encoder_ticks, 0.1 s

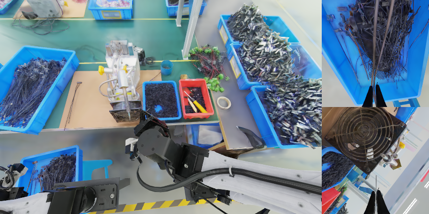R joints 63 72 24 21 38 -106, 244 19 149, 87 35 -35, 7 62 78, 1. L joints 85 123 55 -25 0 87, 21 531 -94, -2 -4 -100, -2 -100 4, 3. Camera 59 -7 565, 45 -8 -89, -9 -100 4
2762,2869,2326,2283,2484,846,1,3020,3445,2673,1765,2043,3034,3

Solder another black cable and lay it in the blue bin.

2762,2869,2326,2283,2484,846,0,3058,3536,2718,1821,2051,2989,0
